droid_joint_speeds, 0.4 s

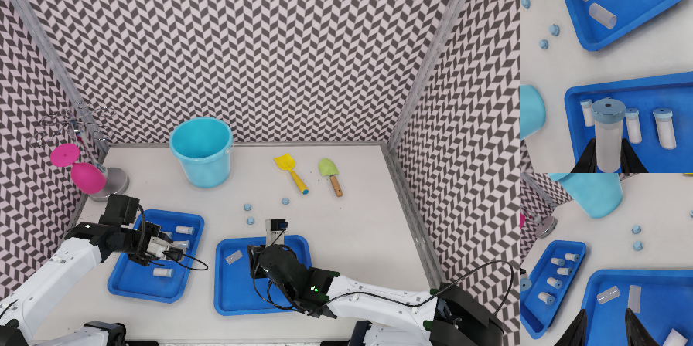R joints 60 66 30 4 23 45, 228 -44 140, 72 48 -51, 25 -86 -45, 36. L joints -10 66 45 -43 20 98, 250 201 119, 33 -42 -85, -84 27 -46, 23. Camera -124 -63 881, 64 1 -77, 0 -100 -1

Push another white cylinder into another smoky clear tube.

[-0.07, 0.55, 0.74, -1.27, -0.29, 0.77, 0.63, 0.52, 0.30, 0.06, -0.40, -0.32, 0.19, 0.81]
